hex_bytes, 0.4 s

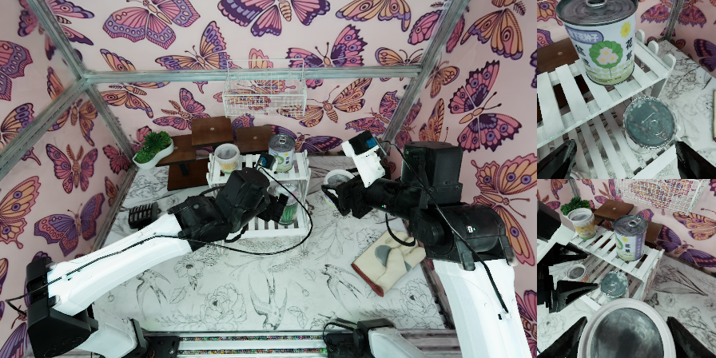R 148 402 324, -52 50 70, 80 1 60, 70. L -4 499 374, 40 52 75, 88 3 -48, 89. Camera 802, -1 77 64, 100 1 0

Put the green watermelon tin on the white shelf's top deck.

8008008008008008004C760B8D38507E880D828071
